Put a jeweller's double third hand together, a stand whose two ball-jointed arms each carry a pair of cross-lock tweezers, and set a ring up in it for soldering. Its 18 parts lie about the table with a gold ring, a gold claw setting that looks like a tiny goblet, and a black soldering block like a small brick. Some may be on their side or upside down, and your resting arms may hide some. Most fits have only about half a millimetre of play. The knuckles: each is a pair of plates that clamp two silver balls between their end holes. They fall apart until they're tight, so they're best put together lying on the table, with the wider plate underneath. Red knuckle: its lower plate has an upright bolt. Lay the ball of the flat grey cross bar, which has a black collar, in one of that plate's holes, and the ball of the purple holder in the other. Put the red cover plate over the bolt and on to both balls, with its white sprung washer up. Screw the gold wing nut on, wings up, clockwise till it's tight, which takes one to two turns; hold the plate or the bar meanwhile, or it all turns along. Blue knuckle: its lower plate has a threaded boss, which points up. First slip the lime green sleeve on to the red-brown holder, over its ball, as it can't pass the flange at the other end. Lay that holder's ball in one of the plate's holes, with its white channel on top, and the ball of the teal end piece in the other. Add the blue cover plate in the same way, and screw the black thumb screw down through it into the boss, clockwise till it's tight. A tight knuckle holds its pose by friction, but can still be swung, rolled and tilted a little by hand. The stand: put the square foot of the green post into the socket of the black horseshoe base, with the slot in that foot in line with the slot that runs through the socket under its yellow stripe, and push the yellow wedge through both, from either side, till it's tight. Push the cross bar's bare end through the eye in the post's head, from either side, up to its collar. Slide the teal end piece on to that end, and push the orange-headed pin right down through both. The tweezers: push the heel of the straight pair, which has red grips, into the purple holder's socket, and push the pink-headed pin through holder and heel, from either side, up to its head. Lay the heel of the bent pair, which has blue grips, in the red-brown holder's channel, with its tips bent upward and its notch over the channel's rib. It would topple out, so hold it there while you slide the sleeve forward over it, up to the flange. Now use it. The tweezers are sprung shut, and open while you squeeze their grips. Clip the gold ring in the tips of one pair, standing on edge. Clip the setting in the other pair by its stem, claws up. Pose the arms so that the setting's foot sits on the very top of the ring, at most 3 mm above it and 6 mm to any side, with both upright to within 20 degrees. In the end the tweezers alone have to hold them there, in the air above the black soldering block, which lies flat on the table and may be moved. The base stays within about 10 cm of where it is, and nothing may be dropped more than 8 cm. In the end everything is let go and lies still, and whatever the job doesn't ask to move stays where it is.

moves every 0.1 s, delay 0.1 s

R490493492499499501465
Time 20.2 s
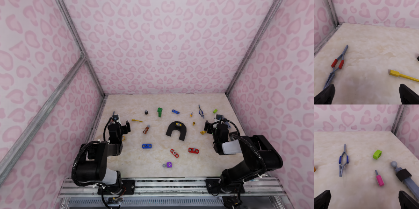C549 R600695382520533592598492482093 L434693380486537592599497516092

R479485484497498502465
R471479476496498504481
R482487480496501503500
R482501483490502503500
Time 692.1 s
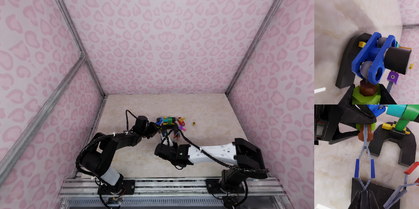C549 R512693338481570568594495532011 L503696369567556549552418523034

R499498501 L505501483494504503490
R499498501 L505501483495505500490
L505501483496506497490
L506501482496506496490
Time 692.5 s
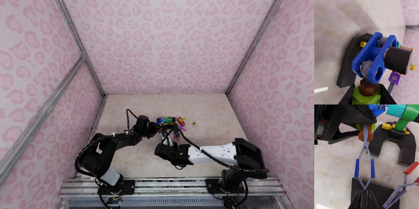C549 R512693338481571568594495532011 L503696369565558549554419525034

L506501482496506496490
L506501482495506496490
L506501482495506497490
L506501483495506497490
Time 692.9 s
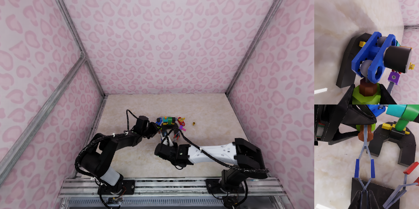C549 R512693338481571568594495532011 L503696369565557550553419523034

L506501483495506497490
L506501484495505497490
L506501484495505497490
L505502484494505498490
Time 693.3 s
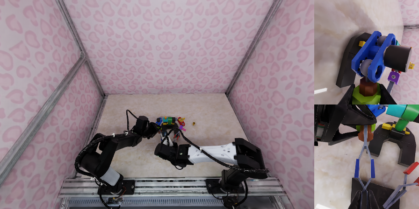C549 R512692338481571568594495532011 L503696369566557550553418523034

L505501484495506498490
L506501484495506498490
L506501484494506498490
L505501484494505498490
L506501484494505498490
L506501484494505498490
L504501487496504498490
L503501490497503499490
L503501493498503499490
L502500496499502499490
L501500498499500500490
L501500499
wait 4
L502500497
L503500495499501501490
L504500494
L504500492
L504501491498501503490
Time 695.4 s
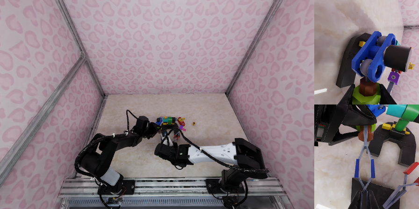C549 R512692338481571568594495532011 L503696369565557551553419523034

L505501490497501505490
L505501489496502506490
L505501488495502507490
L505502487495503507490
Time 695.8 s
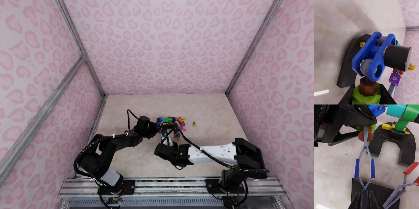C549 R512692338481570568595495532011 L503695369562559552556421524034

L505502486494503507490
L506503486495503504490
L505503486495503501490
L506503485496504498490
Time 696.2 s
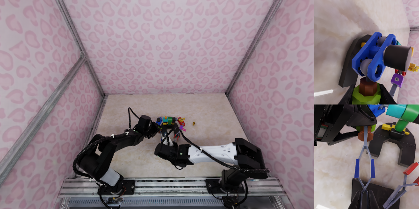C549 R512692338480570568595495532011 L503695369559562552560423524034

L507503485496504496490
L507503485496504496490
L507503485496504497490
L507503485496504497490
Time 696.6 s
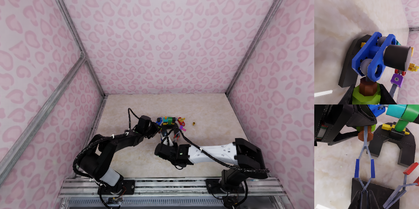C549 R512692338481570568594495532011 L503695369559561552559423524034

L507503485495504498490
L507503485495504498490
L507503485495504498490
L507503485495504498490
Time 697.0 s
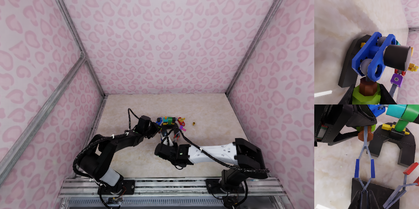C549 R512692338481570568594495532011 L503695369559561553559423524034

L507503485495504498490
L507503485495504498490
L507503485495505498490
L507503485495505498490
L507503485495504498490
L507503485495505498490
L505502488496504498490
L504502491497503499490
L503502493498502499490
L502501496499501499490
L501500499500501500490
L501500500
L501500499
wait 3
L501500498500500497490
L502500497501500495490
L502500496502501493490
L503499495502501492490
L503499494502501491490
L504498494502502490490
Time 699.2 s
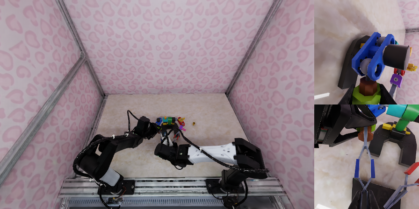C549 R511693338480571568594495533011 L502696369561557555556420522034

L506497493500502493490
R502498501 L508497492499503497490
R502498502 L508497491498503500490
R502498502 L508497490497503502490
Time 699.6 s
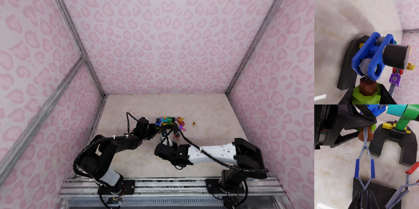C549 R511693337480571567594495533011 L502696368562555556553418522034

R502498502 L508497489496503503490
R502498502 L509498488496503504490
R502498502 L508498488497504501490
R502499502 L508499489498504499490
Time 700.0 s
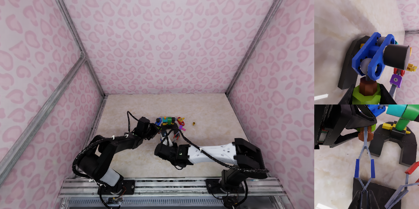C549 R511693337480571568594495533011 L502696368559558556555420523034

R502499502 L509499488498505497490
R502499502 L509499487499505495490
R502499502 L509499487499505495490
R502499502 L509499487498505495490
